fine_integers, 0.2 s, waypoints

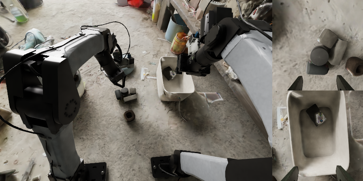R 339 -248 202, 38 -7 -92, -17 -98 0, 57. L 367 28 90, -16 -30 -94, -80 -52 30, 54. Camera 60 -10 557, 48 -8 -87, -8 -100 4
33874,-24803,20176,30377,-2653,6050,5750,36673,2766,8962,24760,-12927,11,5351

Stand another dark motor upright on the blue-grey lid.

33926,-24899,19959,30367,-2607,6053,5838,36661,2814,8872,24767,-12927,-45,5359
